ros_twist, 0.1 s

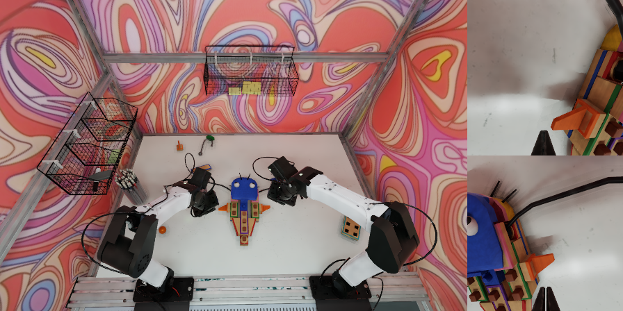R 292 -103 117, 27 16 -95, -31 -92 -24, 3. L 281 144 54, 19 -35 -92, 29 -88 39, 0. Camera -116 69 891, 63 -1 -78, -1 -100 0

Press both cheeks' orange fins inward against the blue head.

right_twist: {linear: {x: 0.011, y: -0.020, z: -0.197}, angular: {x: 0.10, y: 0.02, z: -0.14}}
right_gripper: {position: 0.000}
left_twist: {linear: {x: -0.003, y: -0.002, z: 0.009}, angular: {x: -0.03, y: -0.03, z: -0.02}}
left_gripper: {position: 0.000}
